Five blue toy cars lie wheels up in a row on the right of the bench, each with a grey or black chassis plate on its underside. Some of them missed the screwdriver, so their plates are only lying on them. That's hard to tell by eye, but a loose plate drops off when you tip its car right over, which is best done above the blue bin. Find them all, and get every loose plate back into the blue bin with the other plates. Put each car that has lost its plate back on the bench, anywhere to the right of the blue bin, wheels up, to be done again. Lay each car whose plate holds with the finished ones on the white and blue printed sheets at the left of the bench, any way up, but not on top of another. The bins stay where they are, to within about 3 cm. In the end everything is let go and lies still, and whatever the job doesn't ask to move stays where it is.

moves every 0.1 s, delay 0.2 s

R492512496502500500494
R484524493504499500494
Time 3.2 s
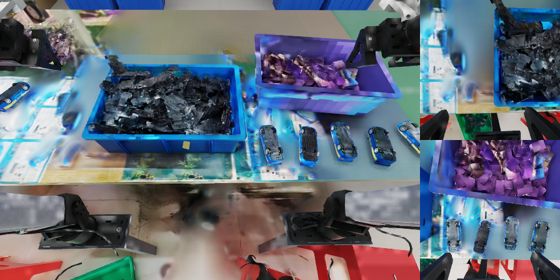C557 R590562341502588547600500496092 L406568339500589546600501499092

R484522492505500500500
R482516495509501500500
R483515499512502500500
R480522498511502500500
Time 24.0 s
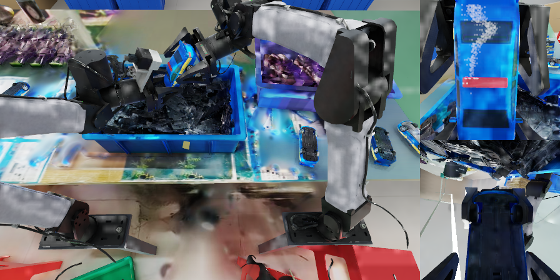C557 R483576350411523460544519412082 L478589358588512545542523412050

R529523493504498487500 L463503486493497504490
R529526490506498485500 L460508487490495505490
R530525489508497483500 L460511489487493505490
R532523487510497482500 L461513490485493505490
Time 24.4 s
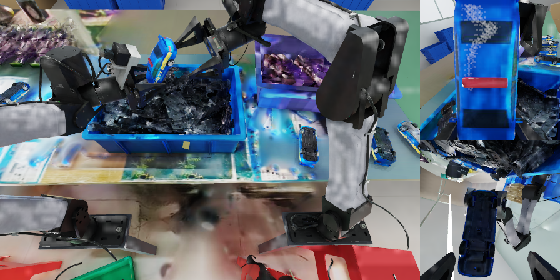C557 R490574351412529462545525414085 L467585357585512551547523415050

R533518484512496482500 L459512493484492506490
R535513482514496482500 L458507495485491506490
R538510479515496482500 L459504494486492506490
R539511479515496481500 L459506491485492505490
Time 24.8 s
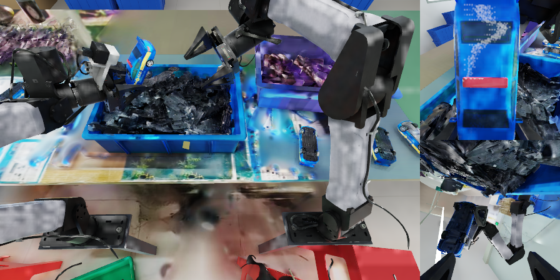C557 R497579349418545465550528418085 L452588357578523558556515419050

R538513480514497481500 L460507490485492505490
R538516482514497481500 L461508489484492504490
R538517483514497480500 L462509490484492504490
R539516484515496481500 L461511491483492504490
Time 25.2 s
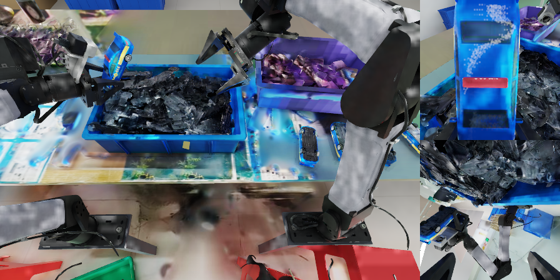C557 R506579344426561472556534425085 L437588358568534565566511425050

R539516485515496481500 L460514491482491504490
R539516486515496481500 L459514491481490504490
R538515488516496481500 L460513491482490504490
R538515489517496481500 L460513491482490504490
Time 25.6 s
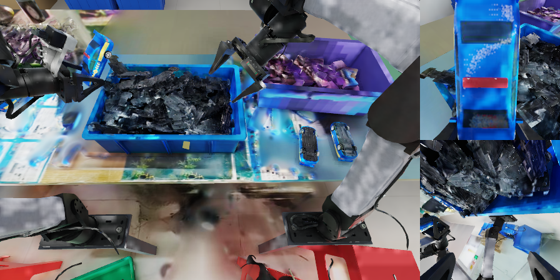C557 R515581339436574480563535431085 L423589359559545568574505432050

R537515490517496481500 L461515491482490504490
R536515491518496481500 L461516493483490503490
R536516494518496481500 L463519495484491503490
R536518496518496481500 L464521498485491502490
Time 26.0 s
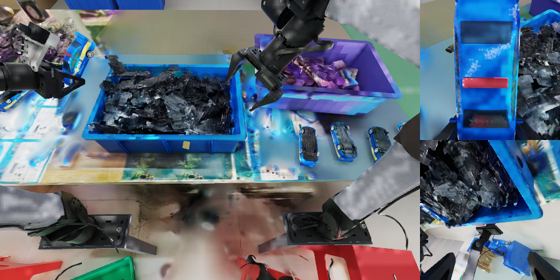C557 R524583334448585489570534437085 L408591361548556568581501442050

R534518497518495481500 L465522500485492502490
R533519499519495480500 L464522501486492502490
R533518500519495480500 L464521501487492502490
R534518501519495480500 L464521501487492502490
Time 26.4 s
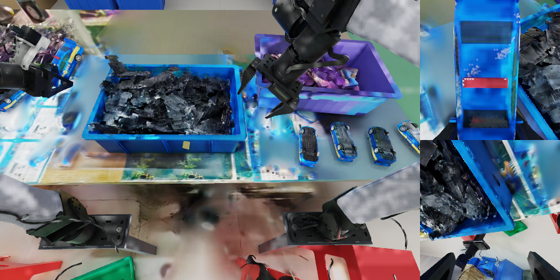C557 R533586331461592501576533444085 L395597364538566565587498450050

R535517502520495481500 L464520501487492502490
R535517503520495480500 L464520501487491502490
R535515503520496480500 L464521500486491502490
R534514505520496480500 L464522500486490501490
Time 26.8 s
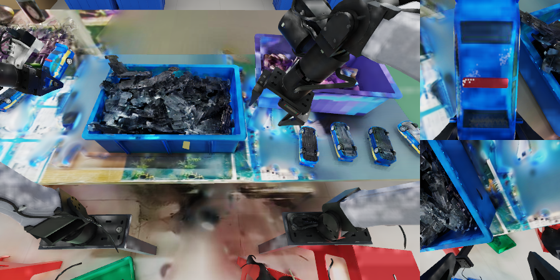C557 R540591328474595515582530451085 L382602368530573562591498458050

R535514505520496480500 L464522500486490500490
R535514505520496480500 L464523499485489500490
R535513505520496480500 L464522498485489500490
R535511506520497480500 L464522498485489500490
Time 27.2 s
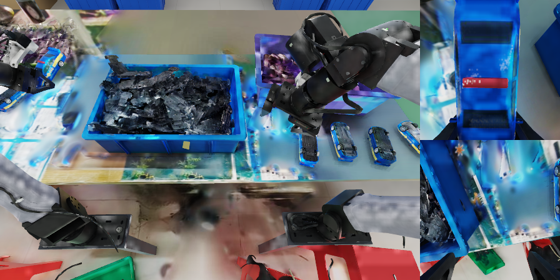C557 R548595325487595529588525459085 L370608373521579558594500466050

R535510507520497479500 L464523497485489500490
R535510507521497479500 L465524496484489499490
R536511506521497479500 L466528494484489499490
R538511506520497479500 L467531493484489499490
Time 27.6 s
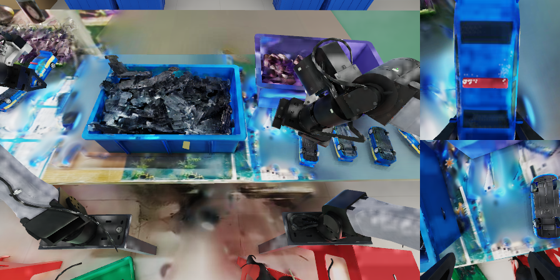C557 R557600322498590543592519465085 L357613377512584553597502475050

R535508507519498481500 L472531490485490498490
R534511508516499483500 L479538487488492497490
R533513508513500485500 L486542485490494496490
R532513508511501487500 L491542485492496496490
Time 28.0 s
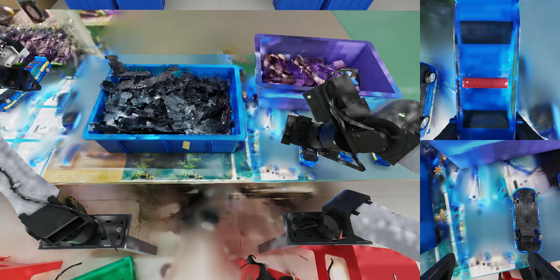C557 R564605320507582557595512472085 L346621381505588546599503483050

R525508508509500489500 L493536488493497497490
R521506508507499490500 L495534488495498498490
R519506507506499491500 L496532489496498498490
R518508506505500492500 L496530489496498498490
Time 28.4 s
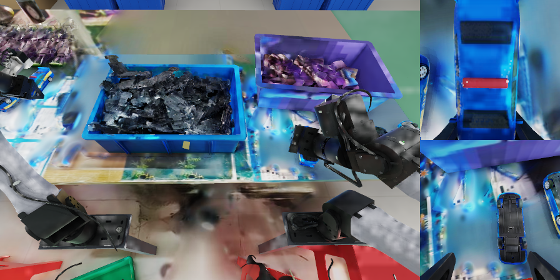C557 R572610320512577563596508472085 L343630380505590542599501486050

R515509504504499493500 L496528490496498498490
R512507504503498494500 L496526489496498498490
R510505505503499495500 L498525488496499497490
R509505505503499495500 L498523488496499497490
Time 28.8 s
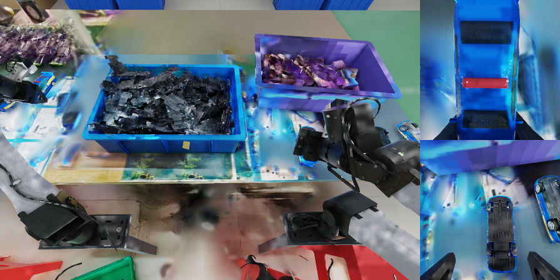C557 R576613320515574566596505472085 L342635380504590542599502486050

R509505504503499496500 L498523488496499497490
R510505503503499496500 L500523487495499497490
R509504504503499496500 L501522487495499497490
R506502504503499496500 L501519487495499497490
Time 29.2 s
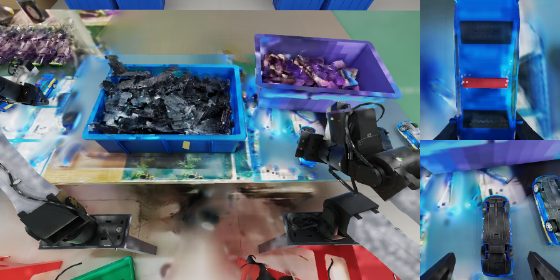C557 R578615320516573566596504472085 L341637380504590543599502487050

R504501504502499496500 L501517487495499497490
R504499504503500496500 L501516487495499497490
R505499504502500496500 L501516487495499497490
R505500504502500496500 L501516487495499497490
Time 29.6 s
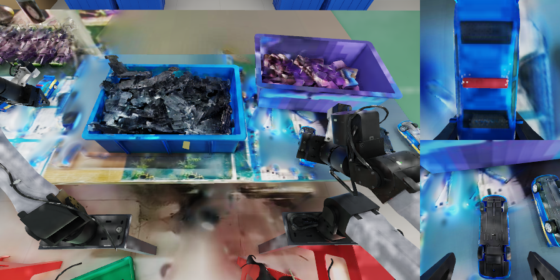C557 R579616320515573567596504473085 L341639380504590543599502487050

R505500504502500496500 L501516486495499497490
R505500504502501496500 L502516486495499497490
R506500503502501496500 L502516486495499497490
R506500503502501496500 L502515486495499497490
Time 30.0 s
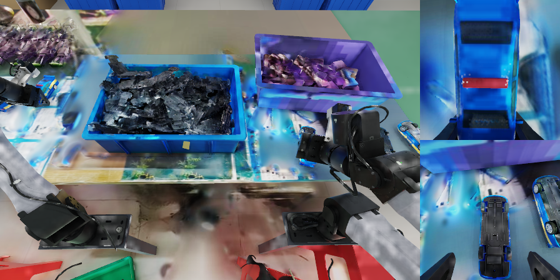C557 R578616320515573567596504474085 L341639380504590543599502487050

R506500503502501496500 L502515486495499497490
R506500503502501496500 L502515486495499497490
R506500503502501496500 L502515487495499497490
R506500503502501496500 L502515487495499497490
R505499503502502497500 L502515487494499498490
